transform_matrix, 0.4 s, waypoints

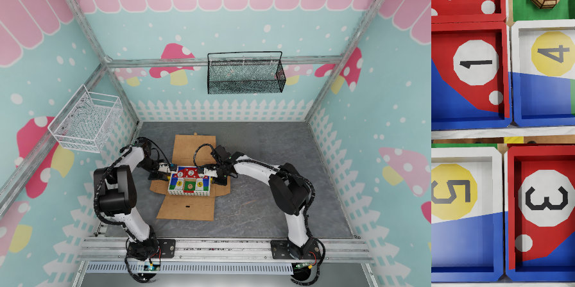R 298 43 36, 1 42 -91, 100 -4 -1, 12. L 312 282 52, -1 -42 -91, -100 8 -2, 30. Camera -89 23 881, 59 1 -80, 1 -100 -1
right matrix: 0.036 0.999 0.010 0.298 0.905 -0.037 0.424 0.043 0.424 -0.006 -0.906 0.036; gripper: 0.012
left matrix: -0.084 -0.996 -0.014 0.312 -0.902 0.082 -0.423 0.282 0.423 -0.023 -0.906 0.052; gripper: 0.030

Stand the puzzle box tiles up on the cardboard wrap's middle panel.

right matrix: 0.049 0.999 0.005 0.293 0.927 -0.047 0.373 0.035 0.372 -0.013 -0.928 0.029; gripper: 0.000
left matrix: -0.066 -0.994 0.089 0.355 -0.918 0.026 -0.396 0.273 0.391 -0.108 -0.914 0.105
